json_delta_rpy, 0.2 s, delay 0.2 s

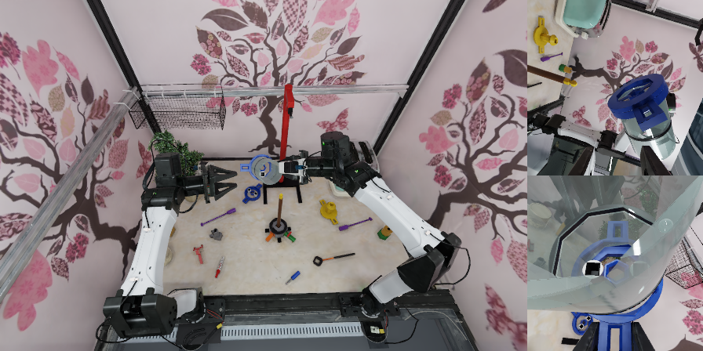R 329 6 390, 31 90 -31, 74 -3 67, 24. L 286 152 387, 28 -95 -17, 29 -8 95, 36. Camera -127 63 894, 65 -1 -76, -3 -100 -1

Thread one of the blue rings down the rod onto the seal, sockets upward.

{"right": {"position": {"x": -3.3, "y": 0.2, "z": 0.5}, "rotation": {"roll": -0.9, "pitch": 6.9, "yaw": -3.7}, "grip": 0.00}}
